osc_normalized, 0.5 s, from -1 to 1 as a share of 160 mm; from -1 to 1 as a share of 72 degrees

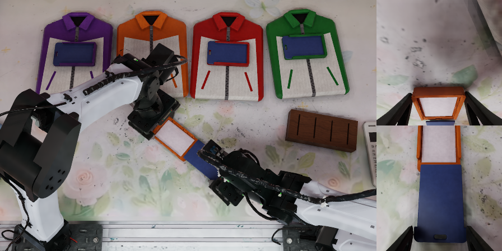R 156 -69 25, 37 43 -83, 77 -64 0, 67. L 274 79 19, -13 -16 -98, 77 -64 0, 66. Camera 1 -2 872, 30 1 -95, 0 -100 -1

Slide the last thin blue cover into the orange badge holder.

[0.055, 0.062, -0.011, 0.000, 0.000, 0.000, -0.38, 0.000, 0.000, 0.000, 0.000, 0.000, 0.000, -0.23]
